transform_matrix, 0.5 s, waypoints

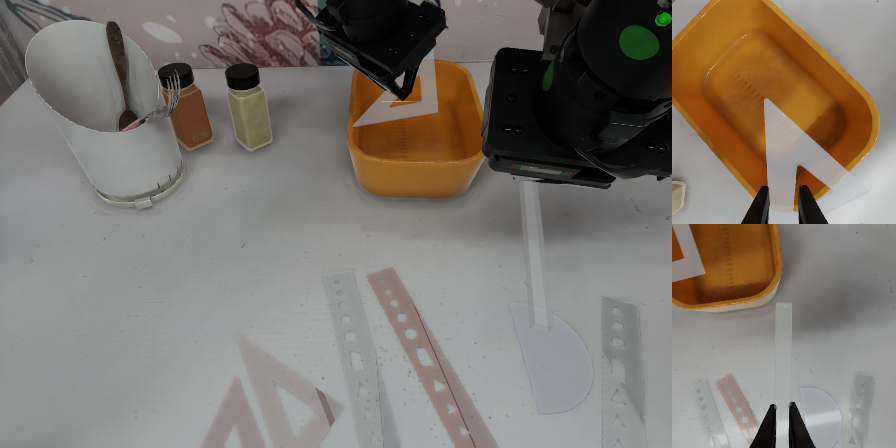R 271 -124 150, 49 -5 -87, -20 -98 -6, 10. L 429 -37 137, 37 -29 -88, -74 -66 -10, 18. Camera 8 18 360, 70 2 -71, 0 -100 -3
right matrix: 0.847 -0.201 0.492 0.271 -0.202 -0.978 -0.051 -0.124 0.491 -0.056 -0.869 0.150; gripper: 0.010
left matrix: 0.557 -0.742 0.372 0.429 -0.691 -0.663 -0.287 -0.037 0.459 -0.097 -0.883 0.137; gripper: 0.018

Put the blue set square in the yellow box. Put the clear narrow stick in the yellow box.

right matrix: 0.848 -0.197 0.493 0.270 -0.197 -0.979 -0.052 -0.123 0.493 -0.053 -0.869 0.150; gripper: 0.000
left matrix: 0.558 -0.730 0.395 0.469 -0.662 -0.678 -0.318 -0.070 0.500 -0.084 -0.862 0.086; gripper: 0.000
